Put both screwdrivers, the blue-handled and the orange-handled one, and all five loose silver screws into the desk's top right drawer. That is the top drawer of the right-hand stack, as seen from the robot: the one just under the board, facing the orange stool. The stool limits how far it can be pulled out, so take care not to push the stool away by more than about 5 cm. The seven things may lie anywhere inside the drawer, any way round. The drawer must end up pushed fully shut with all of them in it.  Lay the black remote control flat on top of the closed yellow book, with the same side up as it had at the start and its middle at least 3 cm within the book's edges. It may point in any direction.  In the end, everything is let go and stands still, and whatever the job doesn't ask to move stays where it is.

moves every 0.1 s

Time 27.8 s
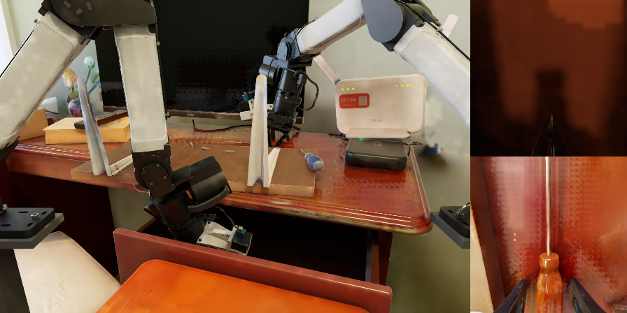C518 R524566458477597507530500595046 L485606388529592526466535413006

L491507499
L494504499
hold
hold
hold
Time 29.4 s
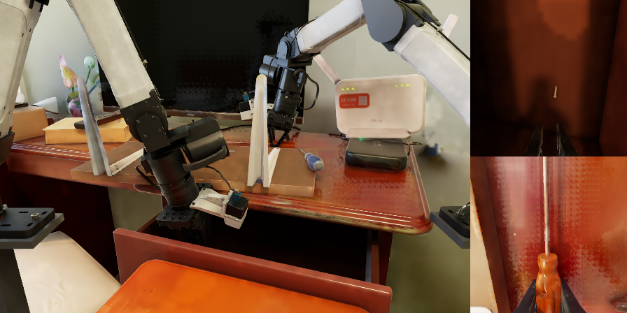C518 R524564457478597506530501595023 L483585384526595518463527411017

R503423499506500503490 L491432492494498504500
R519425483505501501490 L487433497495499505500
R534436465503502499490 L483434500495501505500
R550457445500503495490 L474436515495504506500
R556473437499503493490 L467438530495506506500
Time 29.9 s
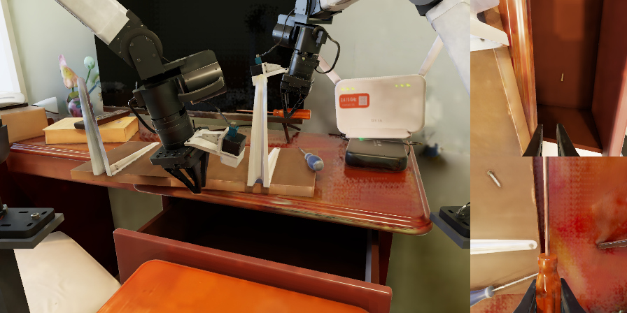C518 R533542444477597507530500595023 L481560388525595516463525411017

R555484437500503493490 L470442546494507506508
R552489439501502494490 L478446551492508506508
R545490438502499495490 L490455556490507506509
R539490435503497496490 L496467558488507508505
R530492431503493498490 L496489556485506510500
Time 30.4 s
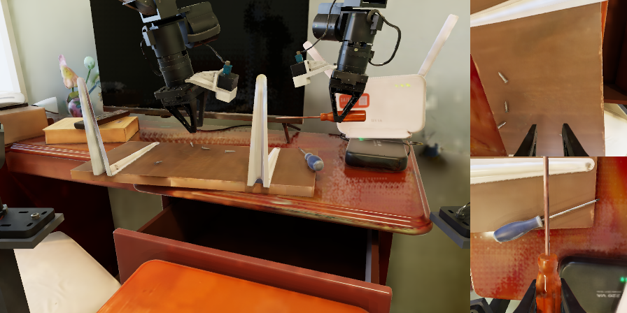C518 R552539417484599504531502595023 L479541414522597514462522410028

R522494425502490499490 L493502554482506510500
R512497421501489500490 L494515551482504508500
R505500419500490500490 L497522551484502506500
R491509422499495500490 L498525536487501504500
R480516428 L498523522489501502500
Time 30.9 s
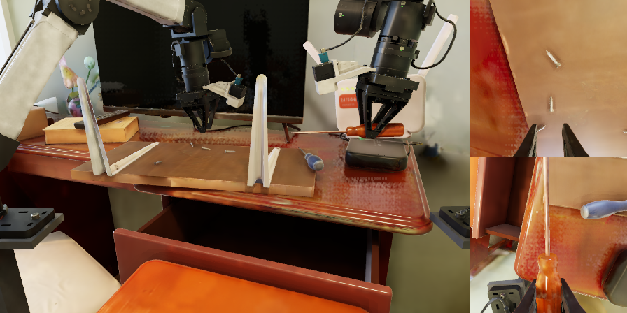C518 R554540379482598500510501599023 L481550444511599501461505408028

R462522441501511501490 L497511504492501500500
R445523454505520506490 L498500497494501499500
R433528471508527509490 L499494494495500498500
R427532483509531510490 L499493495496500498500
R440530496508528508490 L500493495496500497500
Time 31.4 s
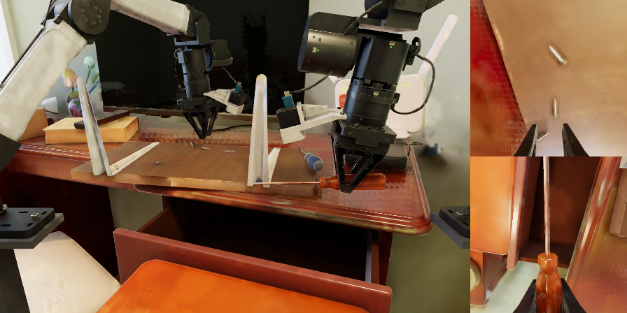C518 R536554358485599505522499597023 L480553445510600497460501408028

R452524502507522508490 L500494495496500497500
R464505506506514510490 L499494496497500498500
R472495507505508509490 L499495498
R480490507505505508490 L500496499
R484491506504503506490 L500497500
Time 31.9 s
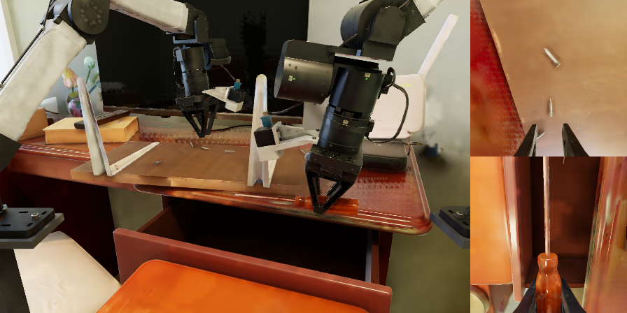C518 R529559358483598509536498593023 L480552444511599494460499408028

R488493506504502504490
R489493505504501504490
R490494504504501503490
R494497503503500502490
R497499501
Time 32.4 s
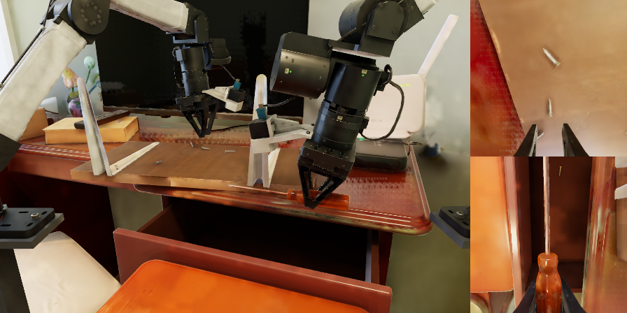C518 R526558359479597513538496593023 L480552444511599494460499408028

hold
hold
hold
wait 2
R496513500499500502490 L500509504
R492526499499500504490 L499519508502500499500
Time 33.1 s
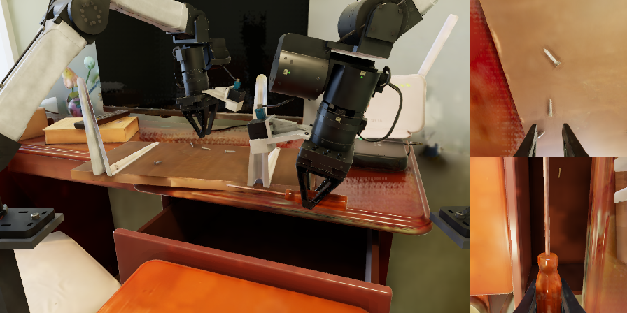C518 R525559360477596514538495593023 L480552445512599494460500408028

R494545499499500503490 L497527505
R499558499 L494533499499500501500
R499561499 L496524498
R497557499500500504490 L500512500
R496549503499499505490 L500508500
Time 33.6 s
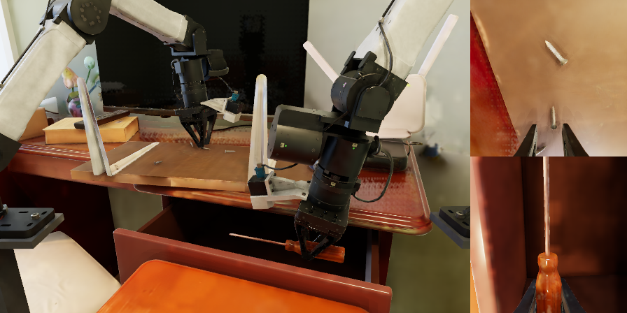C518 R526582360481597514537494593023 L479558445512599495460500408028

R497542507499499505490 L498508498
R498538511500500505490 L498507497
R500537514500499505490 L498507497
R501540510499499503490 L498506498
R501542505 L499504499
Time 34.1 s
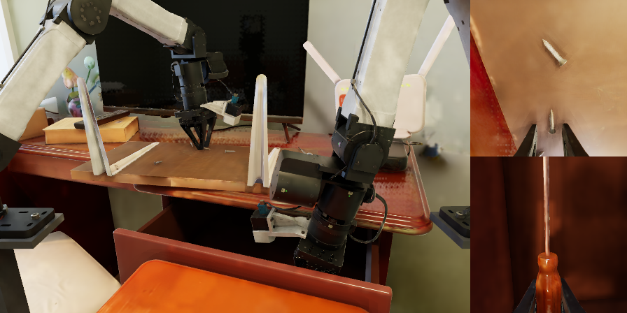C518 R527598363479597515538494592023 L479560445512599494460499408028

R502541498499499501490 L499502499
R503539495498499500490
R500523497
R497510498499499503490
R496500498499499503490
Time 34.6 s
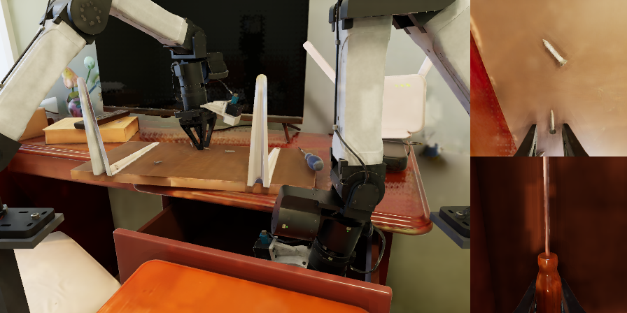C518 R528610363480597515538494592023 L479560445512599494460500408028

R499500497
R503501497
R505501497
R505501498
R505501498
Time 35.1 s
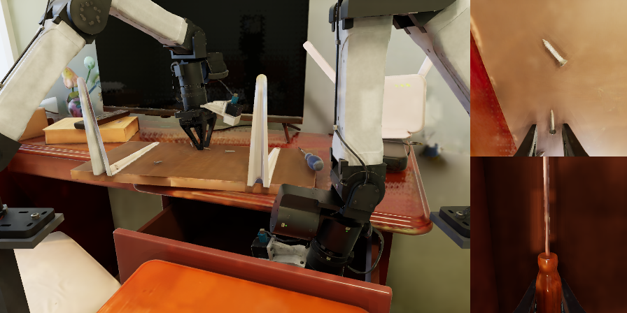C518 R527610363478597515538494592023 L479560445512599495460500408028

R506501499
R505501499
R503500499
hold
hold
hold
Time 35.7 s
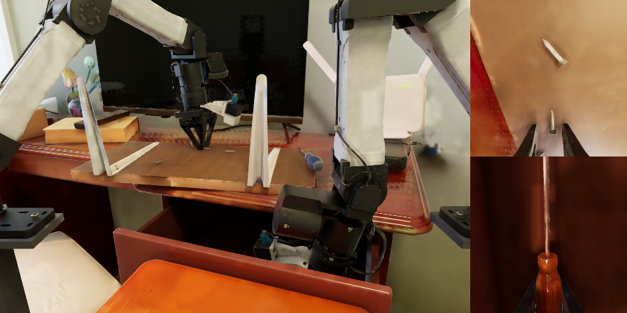C518 R528610362479597514538495592023 L479560445512599495460500408028

R500500500500500500516 L499503499499500500489
R500499500500500500516 L499505499499500500489
R500499500500500500514 L499505498499500501476
L499505497499500501482
R499484496 L498503496498500502495
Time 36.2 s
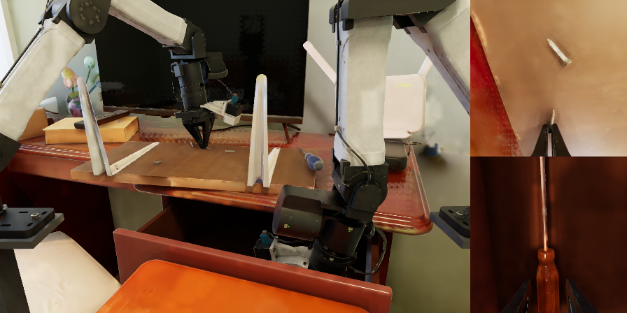C518 R528610362480597514538495592037 L479560446513599496460501408006

R497469492 L498501496498500502495
R496447492 L499477495500500500495
R497434495 L500454494503500498495
R500428496 L501440479504501495495
R505429496498501497500 L505427470507502491495
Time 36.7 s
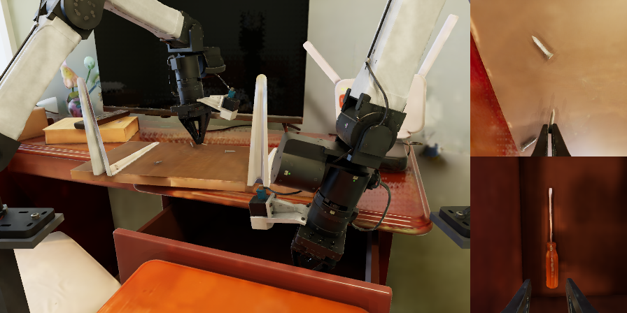C518 R524587361474595514537496593037 L477553442512599495460500408006

R510433498499501494500 L506432450509503488495
R514435499499502493500 L508448432507504487495
R528436504500511494500 L509469423506504487495
R540436508501520495500 L513479427506503485495
R547439523501532496506 L517491432506500485495
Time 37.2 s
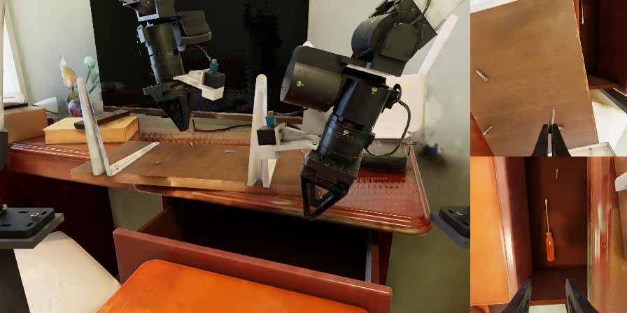C518 R528559361473595515545499589038 L472541411519598498452507412006

R546441537501542497506 L520499434505498486495
R535447555500550498508 L529502441505494484495
R526452568498554497505 L537501449506489482495
R515465574497555497505 L546508460505486482495
R509477574496554496500 L554515466503485483495
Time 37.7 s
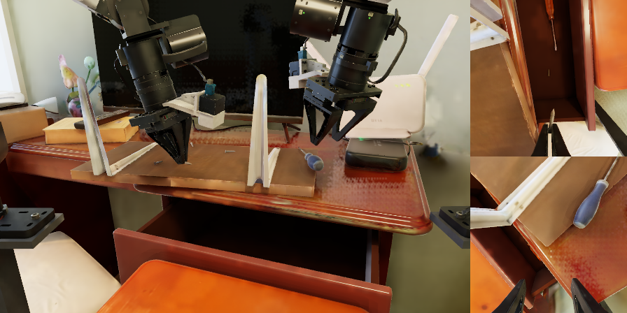C518 R536539384484596525589503546049 L477549382527596499453513413006

R506501568496549496500 L549519480502487486495
R503517563497546496500 L542522489501489490495
R504526545499534496500 L530511500501491492495
R503528532501524497500 L524500503502494492495
R501516519503513499500 L520491504502496492495
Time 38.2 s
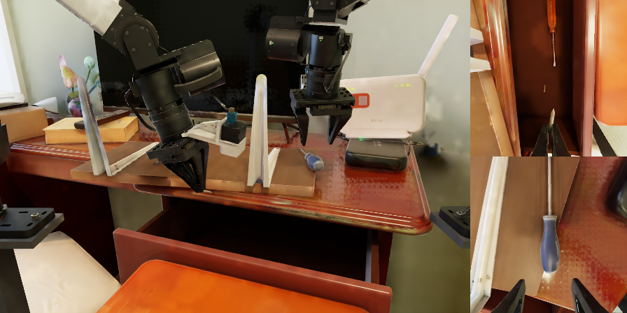C518 R538547402502598522600498501049 L484558377531595501461513409006

R500506513504508501500 L517490504502497493495
R501502509503505500500 L515491503502498494495
R503502508503504499500 L515491503502498494495
R504501507502503498500 L514491503502499494495
R504502507502503498500 L513492502502499495495
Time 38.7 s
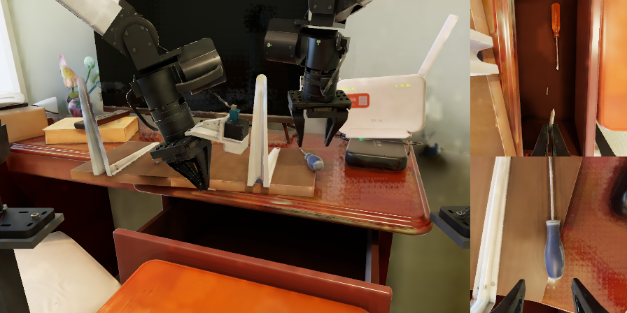C518 R537548403501597523600500498049 L486558377533594502463515408006

R504502506502503498500 L510493502501499496495
R503501504502502498500 L508494501501500497495
R501500502 L506494502
R501500501 L504496501
L502498500
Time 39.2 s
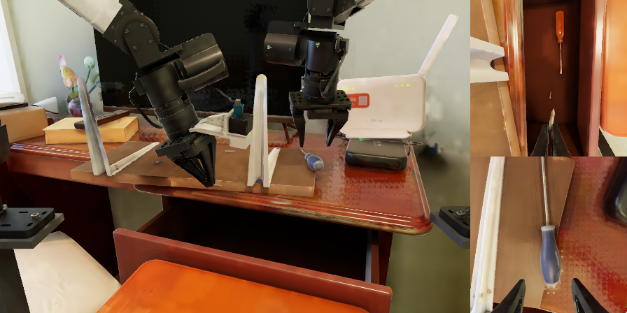C518 R538548405503597525600498495049 L488556377536593503464517408006

hold
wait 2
R498505507 L503512501500500498495
R497510514500499501500 L506524502501500496495
R497518513 L504544502501500497495
R496522509501499503500 L498561501
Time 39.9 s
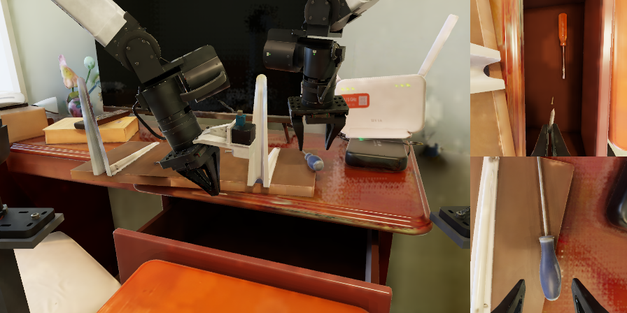C518 R538552408504597525600498493049 L490563378539592503464518409006

R497525502500498502500 L497565501
R498526499 L500561502
R497517500500497501500 L504551505501501497495
R497508500 L507545508501501496495
R496501501 L508540512503501496495
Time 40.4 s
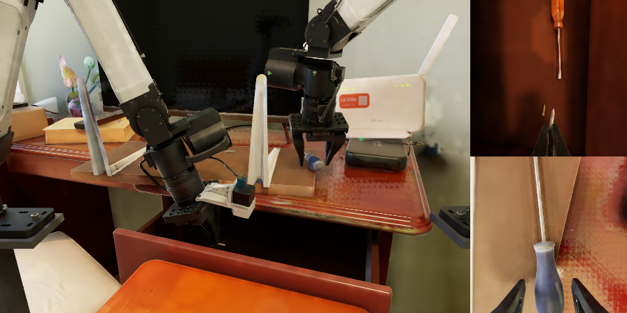C518 R539559408504597525600498493049 L489586378536593503463517409006

R497500500 L507539515504500496495
L504541516507500495495
L504541515510500494495
L500539513511500496495
L495536510510500498495
